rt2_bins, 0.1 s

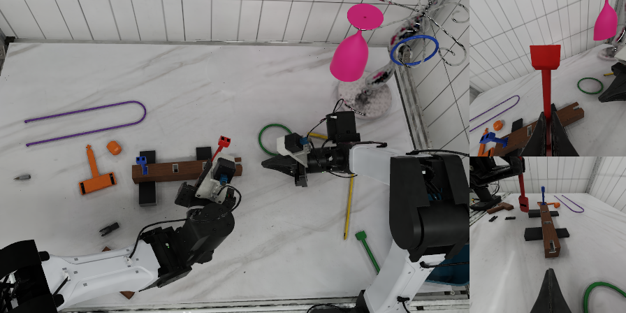R 346 -125 69, 6 94 -32, 100 -7 0, 0. L 300 5 165, 97 -14 -22, -20 -94 -29, 8. Camera 0 11 849, 42 -7 -90, -3 -100 6

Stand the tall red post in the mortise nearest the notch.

0 128 128 128 128 128 128 255 135 129 127 120 121 137 255
